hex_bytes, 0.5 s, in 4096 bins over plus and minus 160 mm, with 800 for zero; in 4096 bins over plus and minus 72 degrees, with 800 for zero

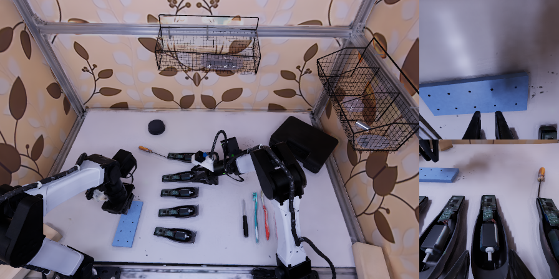R -59 831 509, -91 42 -1, 0 2 100, 41. L -287 808 357, 2 100 -6, 24 5 97, 13. Camera 862, 0 77 64, 100 0 0

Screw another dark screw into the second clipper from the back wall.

8008008008008008009D17FC8118A67E7815713DCB
